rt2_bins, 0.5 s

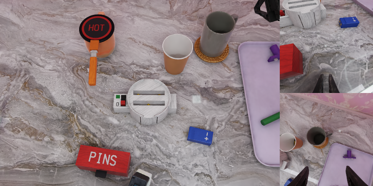R 438 -270 260, 52 18 -84, 33 -94 1, 63. L 83 12 45, 75 -34 -57, -39 -92 2, 10. Camera -5 1 723, 45 2 -89, 1 -100 -2

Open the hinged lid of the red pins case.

0 128 128 128 128 128 128 81 122 167 125 130 134 150 230
